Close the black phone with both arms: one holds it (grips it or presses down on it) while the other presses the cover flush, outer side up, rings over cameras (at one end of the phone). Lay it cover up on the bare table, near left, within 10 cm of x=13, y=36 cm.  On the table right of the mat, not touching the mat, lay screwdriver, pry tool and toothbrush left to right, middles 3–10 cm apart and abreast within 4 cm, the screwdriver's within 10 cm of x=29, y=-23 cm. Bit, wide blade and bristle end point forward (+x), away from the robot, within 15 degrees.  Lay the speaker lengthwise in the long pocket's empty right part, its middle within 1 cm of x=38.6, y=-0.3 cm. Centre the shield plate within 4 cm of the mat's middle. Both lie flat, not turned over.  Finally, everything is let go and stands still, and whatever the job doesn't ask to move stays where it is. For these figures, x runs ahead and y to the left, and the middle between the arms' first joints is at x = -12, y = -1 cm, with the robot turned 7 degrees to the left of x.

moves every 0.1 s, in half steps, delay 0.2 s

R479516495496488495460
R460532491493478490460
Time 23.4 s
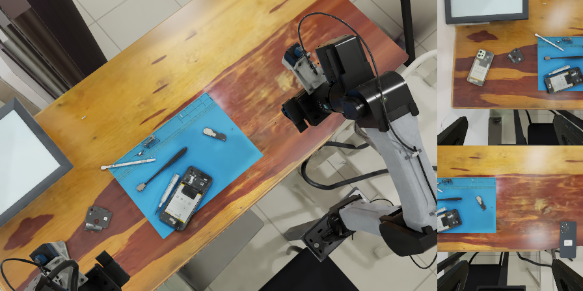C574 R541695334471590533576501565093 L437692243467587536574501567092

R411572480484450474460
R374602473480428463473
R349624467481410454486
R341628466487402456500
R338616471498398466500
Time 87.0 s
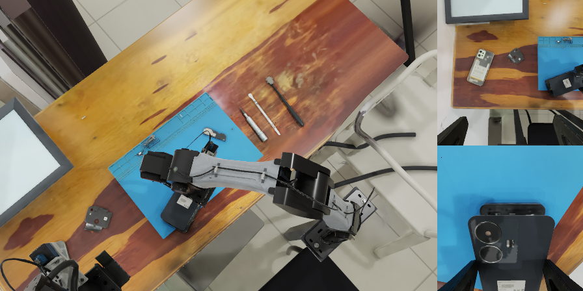C574 R481761295500600500587500451073 L437692243467587536574501567092

R506524499
R510528497
R515528496
R518528496499498494490
R518524496499498494490
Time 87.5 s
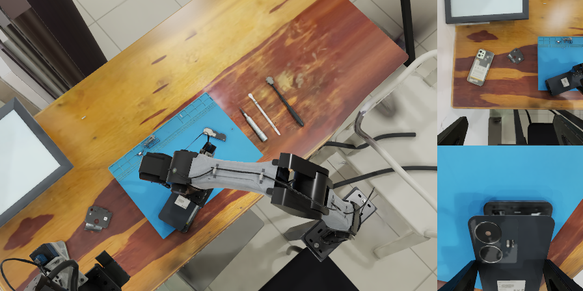C574 R480762295498600500587502452073 L437692243467587536574501567092

R517522497499498494490
R515520496
R515518496
R515518496
R515516496
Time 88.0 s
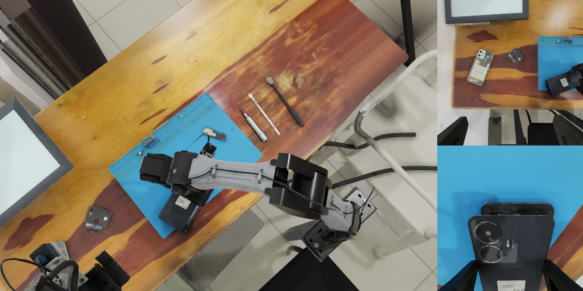C574 R480763295499600500588501452073 L437692243467587536574501567092

R514512498
R508506499
R503502500
hold
hold
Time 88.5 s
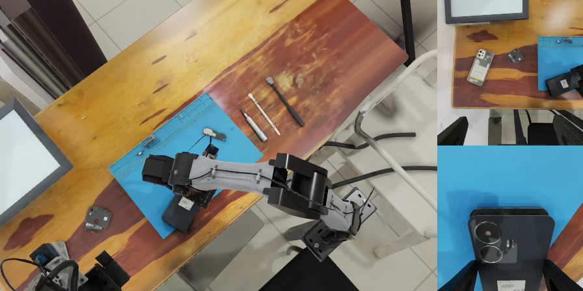C574 R482766295501600500588499452073 L437692243467587536574501567092

R500500500500500500517 L513490502506508509500
R500500500500500500517 L528480503510514517500
R492458501502500511511 L545508520509534521500
R485416504505500524500 L555538540507550520500
R486416502504500518500 L559590558497564508500
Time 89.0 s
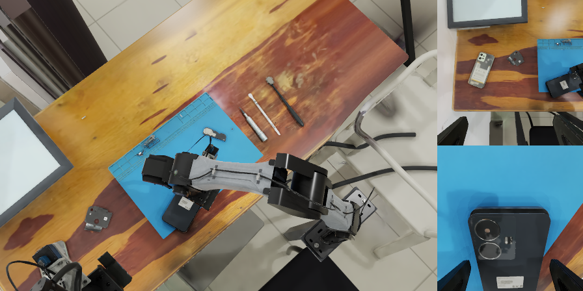C574 R482766295501600500588499452088 L438691244463584539576503565092

R489426502502500514500 L561622566490570500500
R491460496495500506500 L563640570489574495500
R488478489489500505500 L565640570491576491500
R485488484486500505500 L568636569505578494500
R484498481482500504500 L573642570518580496500
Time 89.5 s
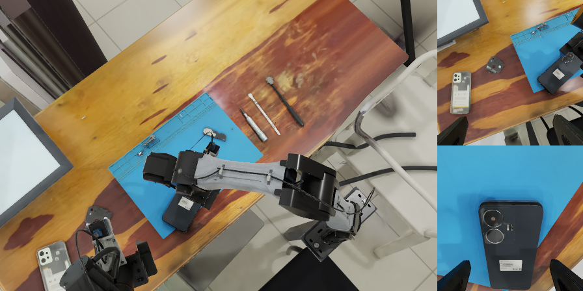C574 R482759294497600500588503452088 L447711256477583550595507531092

R486504485485500504500 L581642566529582494500
R485508489488502503500 L590640563535582493500
R488500493492502504500 L592630557538580488500
R488496496494502505500 L595620549538578485500
R490494497494502505500 L583596536532564484500
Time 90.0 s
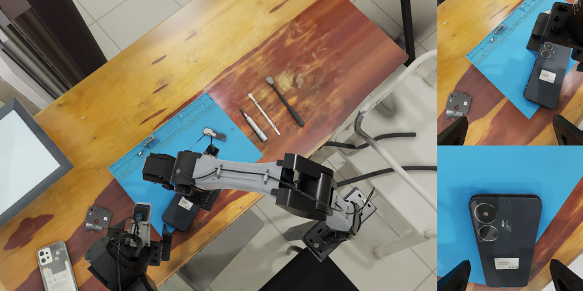C574 R482761292498600495588499453088 L456741271503573568599509486092

R491494499495502504500 L574576524526554484500
R494494498493502502500 L556546511518536489500
R494494498493502502500 L542530503511524491500
R493494500 L531514498508516493500
R493494500 L524508498505510494500
